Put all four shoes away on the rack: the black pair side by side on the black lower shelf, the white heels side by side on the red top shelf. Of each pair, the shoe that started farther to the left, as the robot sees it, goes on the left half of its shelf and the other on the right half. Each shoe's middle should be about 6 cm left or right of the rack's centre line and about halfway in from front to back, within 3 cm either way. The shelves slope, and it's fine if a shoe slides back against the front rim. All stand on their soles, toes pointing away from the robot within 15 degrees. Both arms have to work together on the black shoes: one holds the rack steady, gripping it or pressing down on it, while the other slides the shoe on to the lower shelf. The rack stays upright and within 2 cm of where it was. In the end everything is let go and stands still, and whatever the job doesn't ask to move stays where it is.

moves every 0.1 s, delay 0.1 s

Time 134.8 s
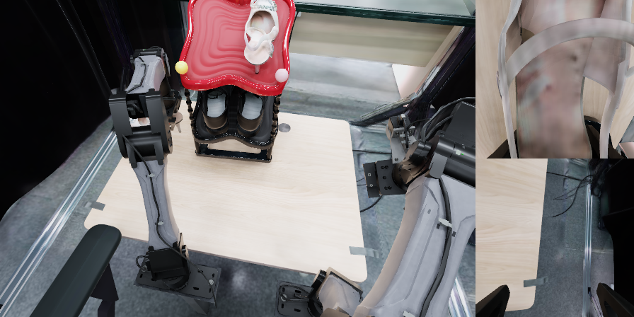C552 R586616324531582547595469492092 L444653402501599513516487598060

L491511470501536497490
L488513468501538497490
L488513467502538497490
L489516469502537497490
L490517470503535497490
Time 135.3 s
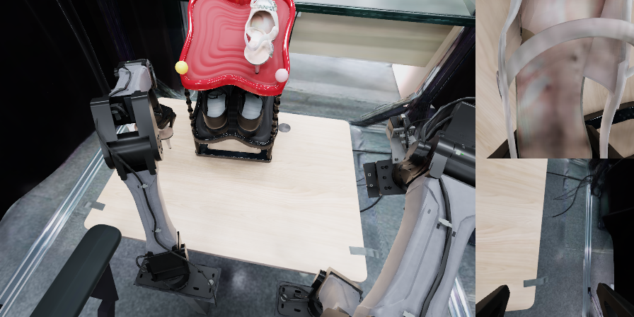C552 R586616324531582547595469492092 L437655386505600508552491585060

L493519478503528497490
L495522483503522497490
L499522493503514496490
L502523498503508495490
L504519500503504495490
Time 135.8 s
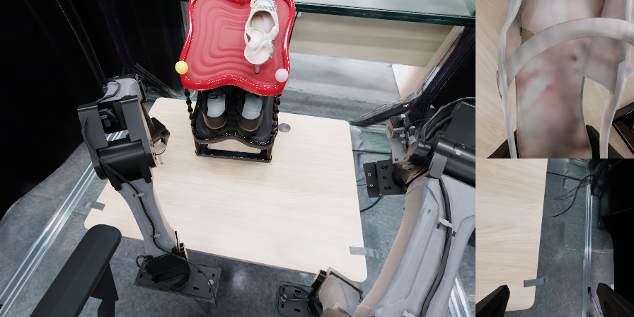C552 R586616324531582547595469492092 L434660378506600505569493572060

L505517500502503495490
L505514500502502495490
L505511502502502495490
L505510502502502495490
L505510501502502495490
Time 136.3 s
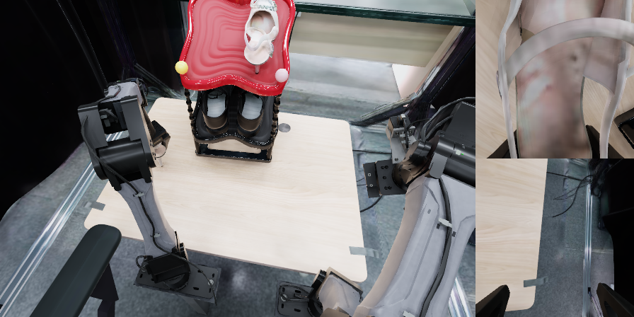C552 R586616324531582547595469492092 L434662377506600505570493571060

L505510501502501495490
L505510501502501495490
L505508501501501495490
L504505502501501496490
L503503502
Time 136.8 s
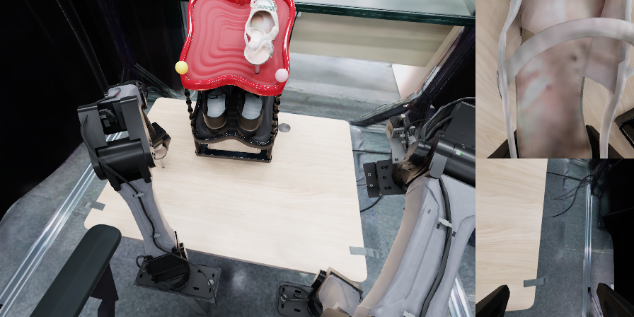C552 R586616324531582547595469492092 L435664378509599506570489570060

L502504501
L501504499
L500504498
L500504498
L500503498
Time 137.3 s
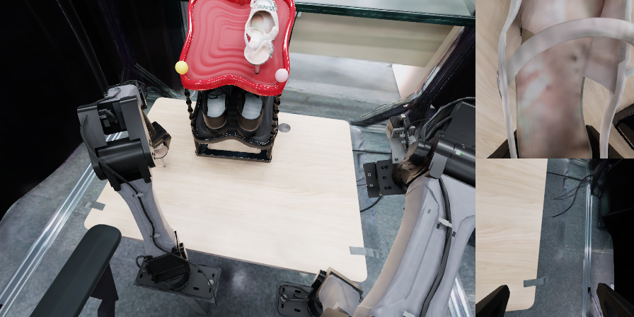C552 R586616324531582547595469492092 L435664378511599507570487570060

L500503498
L500503498
L500503498
L500503498
L500503498
L500503499
L500502499
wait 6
L500499500500500500521
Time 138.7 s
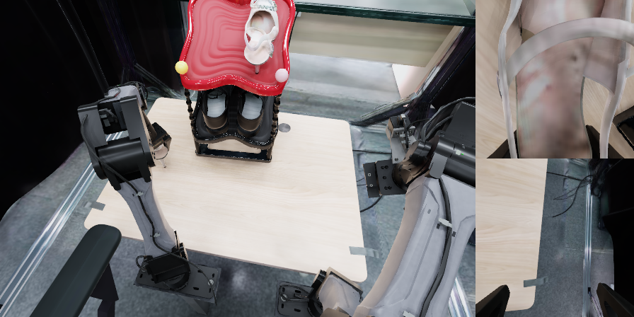C552 R586616324531582547595469492092 L435665378511599506570488570060

L500499499500500500521
L500496497499500500530
L501494494498500500512
L500485492497500499506
L500476489496501499500
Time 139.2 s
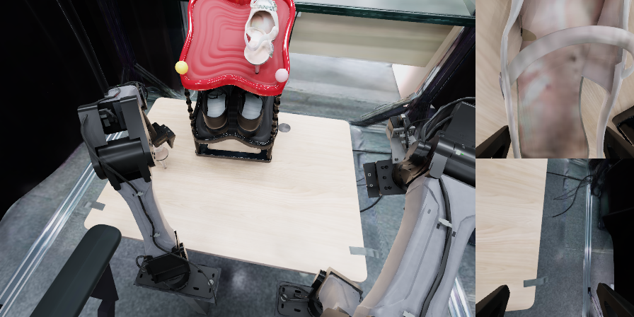C552 R586616324531582547595469492092 L435665378511599506570488570091

L499462487496501499500
L499452486496501499500
L497447487497500500500
L495443488499500502500
L494448493504498508500
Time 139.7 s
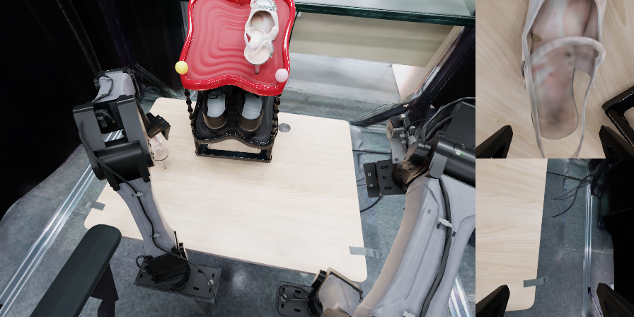C552 R586616324531582547595469492092 L433651379511599507570488570091

L493453496509498514500
L500463495514497523500
L505471495519495529500
L515486491519496530500
L516493494521497529500
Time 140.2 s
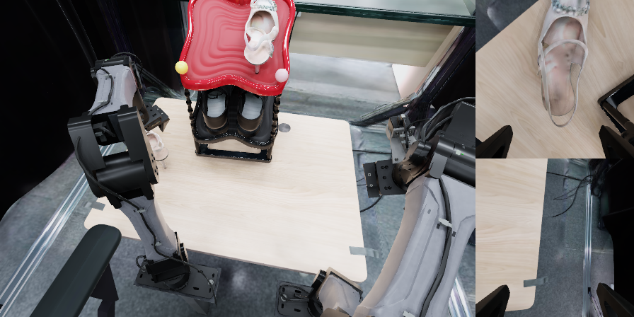C552 R586616324531582547595469492092 L436642374490598519573495568091

L511498494516498522500
L508500493511499515500
L501494501509497510500
L497492503508497507500
L495490505507496505500
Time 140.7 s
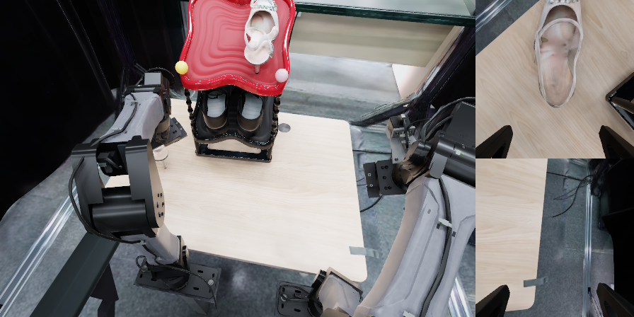C552 R586616324531582547595469492092 L441645370475593527575501566091

L496491503506497504500
L497491502505497504500
L498491502505497503500
L498492501504498503500
L499495501503499502500
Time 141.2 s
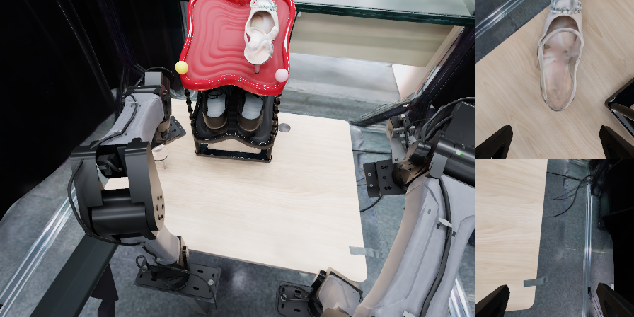C552 R586616324531582547595469492092 L441643371472591530574500567091

hold
hold
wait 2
L499505505
L497510510501501500500
L494522514
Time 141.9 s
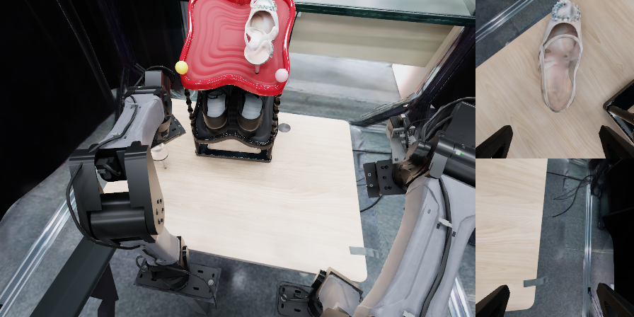C552 R586616324531582547595469492092 L440642372470590533573500568091

L491534516
L488545516497502499500
L485548516497502499500
L484545516
L487542516
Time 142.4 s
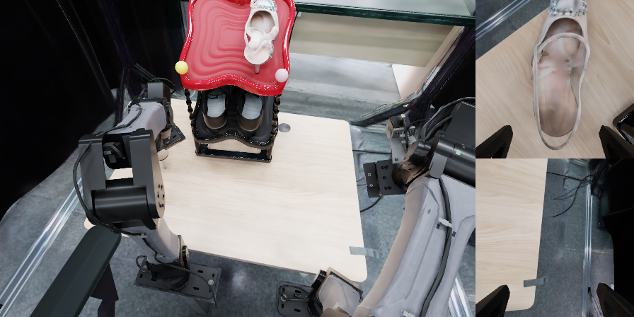C552 R586616324531582547595469492092 L436656375469590530572502569091

L490537514499503498500
L492533512498503498500
L495526507498502497500
L497522502497502497500
L499517499496502497500
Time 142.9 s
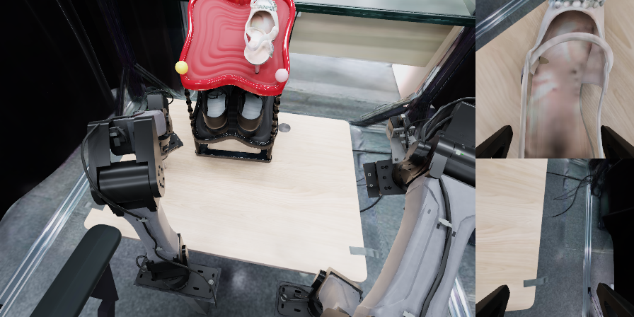C552 R586616324531582547595469492092 L433665378468590530572502570091

L500515498496503497500
L500513498496503497460
L500512498496503497460
L500512498496503497460
L500512498496502497460
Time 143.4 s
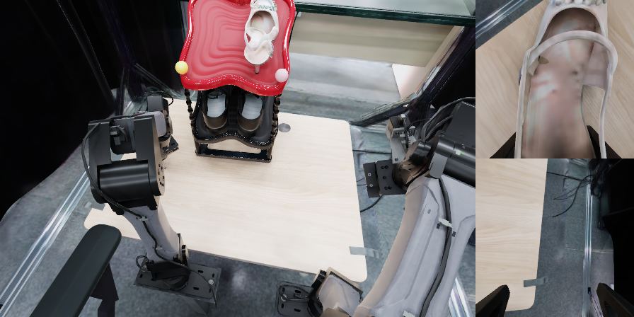C552 R586616324531582547595469492092 L433666378468590530572502569057

L501512498496502497460
L501511498496502497460
L501508496496502497490
L501506494495502497490
L502499493495502497490
L503491493495502497490
L503482494496502497490
L504474496497502498490
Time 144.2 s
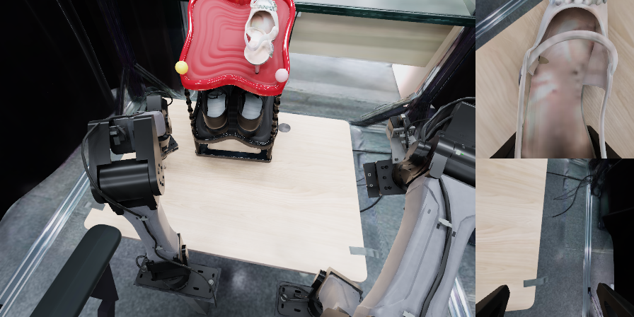C552 R586616324531582547595469492092 L433666378470591529573502569057

L505468498499502498490
L504462500501502499490
L503461505505502500490
L502459510508502501490
L501464511508501501490
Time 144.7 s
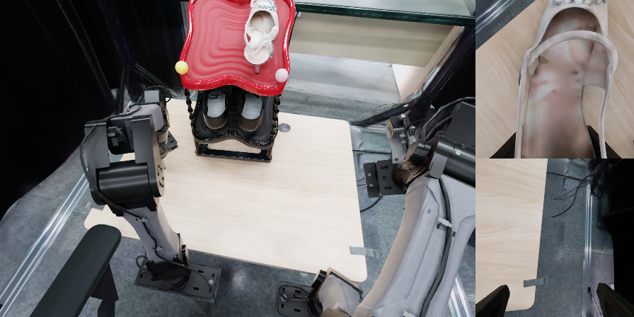C552 R586616324531582547595469492092 L434661376472593525573504568057

L501469511507501501490
L501473510507501501490
L501474509507501501490
L501475509507501501490
L501474509507501501490
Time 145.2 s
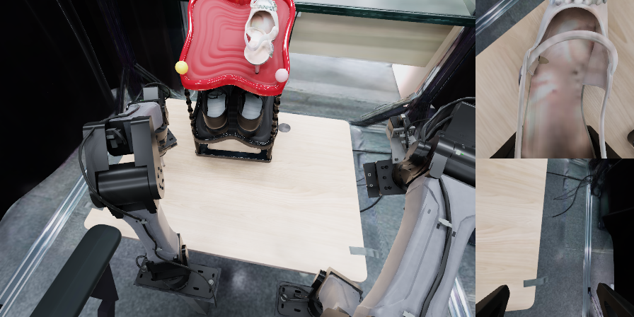C552 R586616324531582547595469492092 L434659377472592526574503568057

L500477509506501501490
L500483507505501501490
L500493503
hold
L500504499
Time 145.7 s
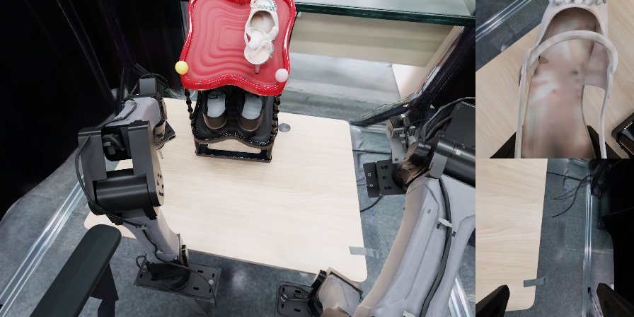C552 R586616324531582547595469492092 L434653379471590532574500567057

L500503500
L500503500
L500503500
L500503500
L500503500
L500503500
L500503500
L500503500
L500503500
L500503500
L500503500
L500503500
L500503500
L500502500
L504498497499503498490
L507493495499506496490
L510477493502510493490
L512461492505513492490
L511438492510514491490
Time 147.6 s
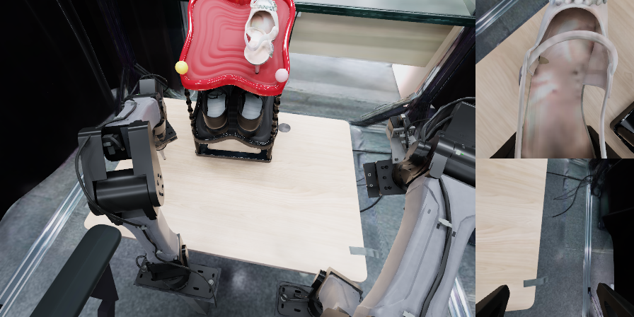C552 R586616324531582547595469492092 L437653377479592532579497561057

L511419495515515491490
L512411497517515491490
L514414495516515492490
L517420493513515493490
L519424492511514494490
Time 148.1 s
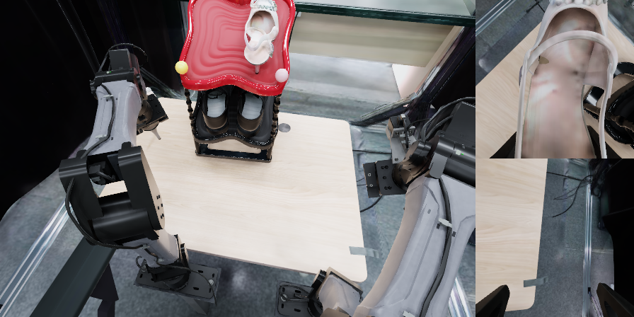C552 R586616324531582547595469492092 L438623378492586551586480547057

L521424492511513496490
L521423492511511497490
L522426493511510499490
L524431494509509501490
L531441496508509504490
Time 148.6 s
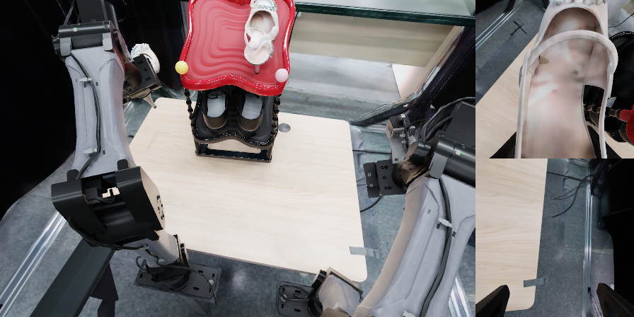C552 R586616324531582547595469492092 L443593378497576565591475534057

L538449496507509506490
L545458499507509509490
L546461503509507512490
L541471509510504512490
L535478514510502511490
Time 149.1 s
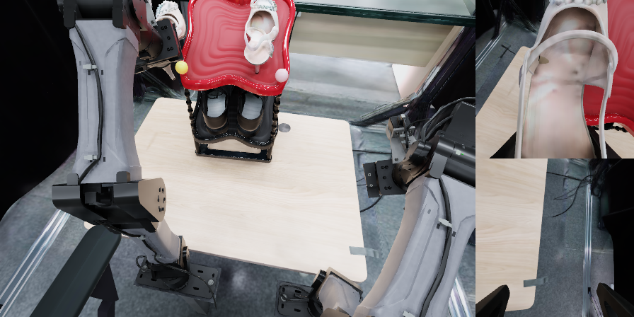C552 R586616324531582547595469492092 L464576379503569573598483512057

L528482519510500509490
L515481518510498506490
L514481521511498504490
L513480522512498503490
L515479523513499502490
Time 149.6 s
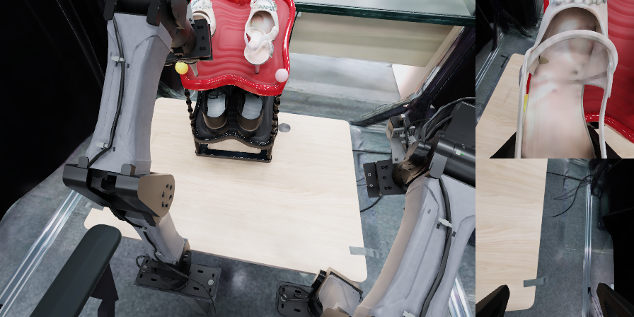C552 R586616324531582547595469492092 L474578383500569572600493506057

L517479524513500501490
L510478519513499500490
L506479518512498499490
L504480517512498498490
L504482517511498498490
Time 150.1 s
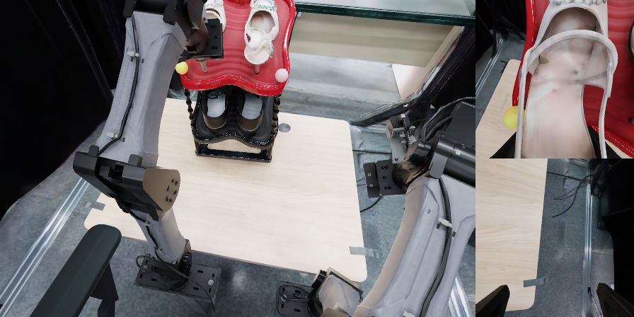C552 R586616324531582547595469492092 L479578387501567574600495503057

L506485518510499498490
L506488517509499499490
L505491516507499499490
L504493515506499499490
L502493514506498499490
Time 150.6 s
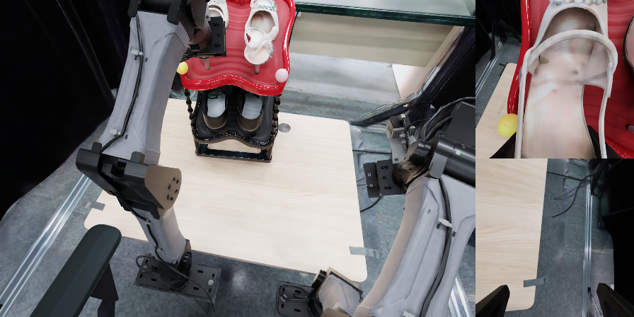C552 R586616324531582547595469492092 L481578390502567575600495502057

L502491512506498499490
L501488510507498498490
L501487510507498498490
L501486509508498498490
L501486509508498498490
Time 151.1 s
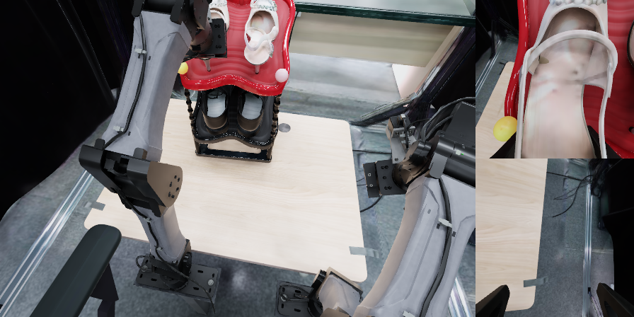C552 R586616324531582547595469492092 L481579391502567574600495502057

L501487509507498498490
L500490506506499499490
L500493503504499499490
L500496502
hold
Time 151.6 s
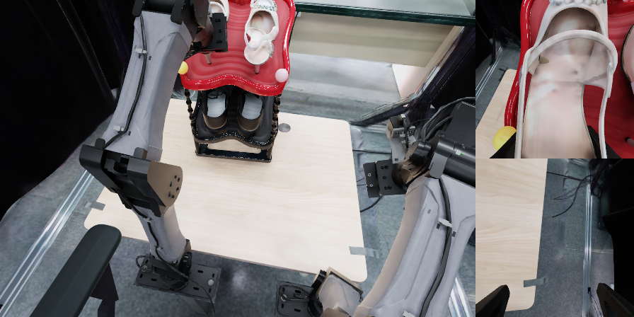C552 R586616324531582547595469492092 L481576393501562578600494503057

L499500498
L499501497
L499500497
L499498497
L499496497
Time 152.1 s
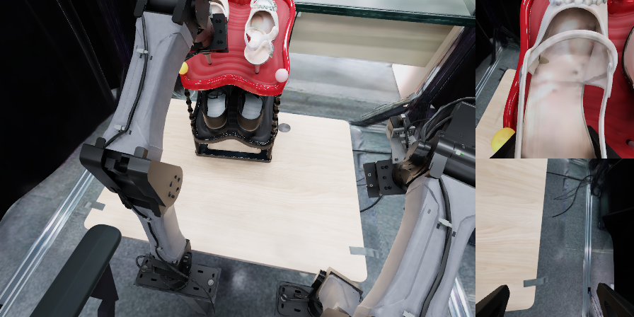C552 R586616324531582547595469492092 L481577394501563578600494503057

L499496497
L499496497
L499497497
L499497497
L499497497
L500498498
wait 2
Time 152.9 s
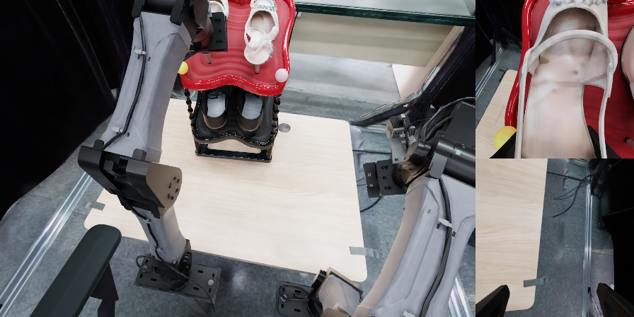C552 R586616324531582547595469492092 L481576393501562579600494503057

hold
L501501502
L501500504501500500490
L502504506502500499490
L503507509
L503512510
L503513511
L503512509502500500490
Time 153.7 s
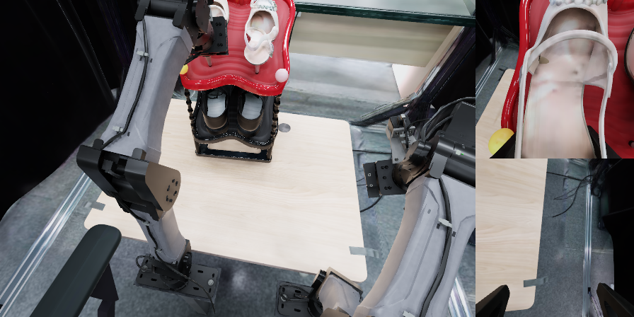C552 R586616324531582547595469492092 L481580394501563578600494504057

L502508507502500500490
L502503505502500500522
L501504503500500500522
L500504499499500500533
L499511494495500501514
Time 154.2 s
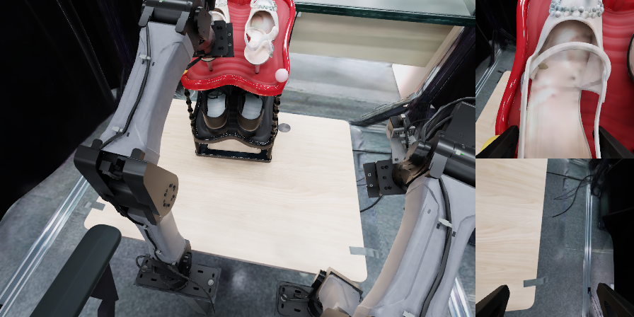C552 R586616324531582547595469492092 L482580396502559581600493503084

L498511486493499502507
L497510479491499503500
L496504469490499503500
L495499460489499504500
L494494454490499504500
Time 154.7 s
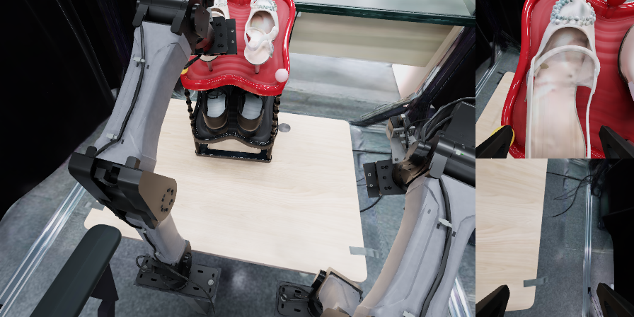C552 R586616324531582547595469492092 L482575390502558581600492504091

L494493451489499504500
L494497456489499504500
L495501462489499504500
L497509474489500504500
L499512483490501504500
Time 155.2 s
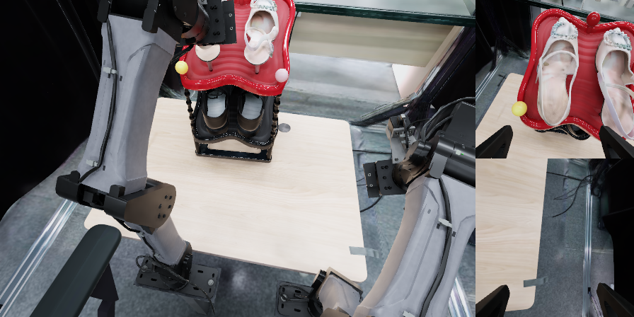C552 R586616324531582547595469492092 L482561376503554584599490503091

L499519491489500505500
L500525496488500505500
L501529499487500505500
L501529501487500505500
L501528501487500505500
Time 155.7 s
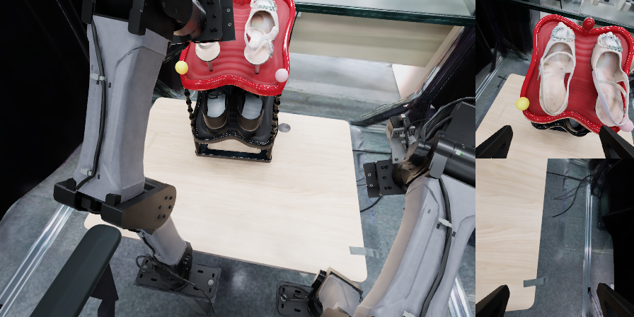C552 R586616324531582547595469492092 L481559374504553585599489502091

L501528502488500505500
L501526502489500505500
L500520499491500504500
L499514499494500503500
L499509499496500502500
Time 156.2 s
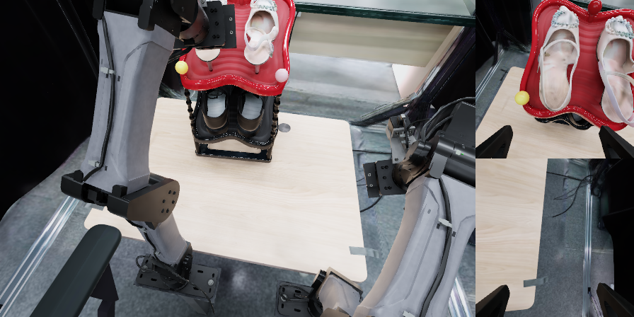C552 R586616324531582547595469492092 L482565374502561579600493503091

L499504500
hold
hold
hold
hold
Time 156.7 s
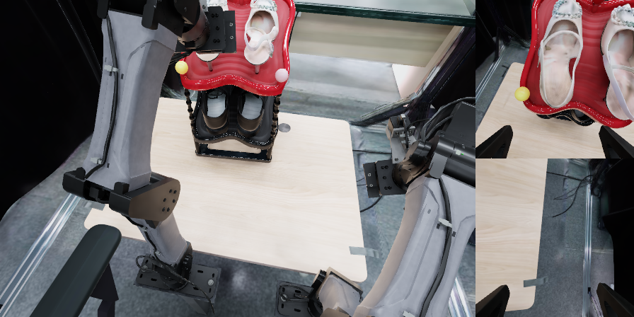C552 R586616324531582547595469492092 L482566374501562578600494503091

hold
hold
L500498500
L500498500
L501498500
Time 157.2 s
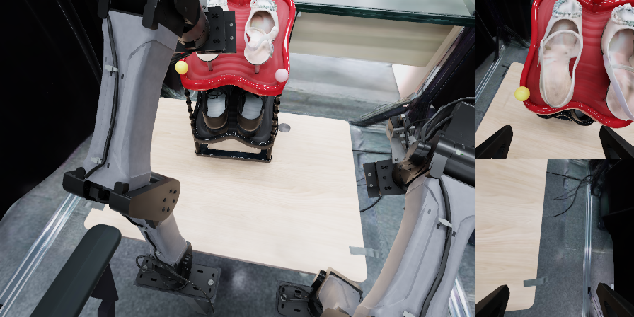C552 R586616324531582547595469492092 L482566374501563578600494503091

L500498500
L500498500
L500498500
hold
L500498500
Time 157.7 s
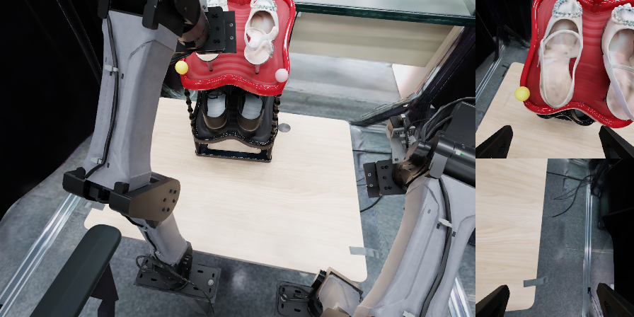C552 R586616324531582547595469492092 L482566374501563578600494503091

L500498500
hold
hold
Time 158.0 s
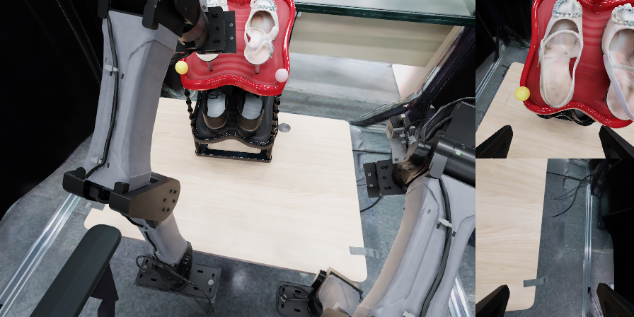C552 R586616324531582547595469492092 L482566374501563578600494504091

done
